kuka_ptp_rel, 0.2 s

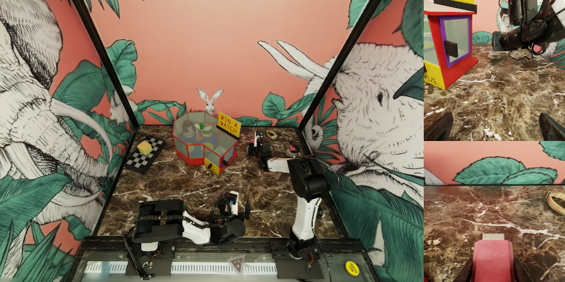R joints 14 116 62 26 11 7, 530 -197 77, 89 3 -45, 2 -100 -2, 38. L joints -85 103 38 44 -64 -27, 180 -59 125, 92 -35 -17, -33 -93 15, 91. Camera -122 58 874, 65 0 -76, 1 -100 1

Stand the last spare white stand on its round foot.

R: PTP_REL {A1 -0.07, A2 -0.06, A3 -0.04, A4 0.09, A5 -0.16, A6 -0.01}
R: GRIP(27.1)
L: GRIP(91.8)
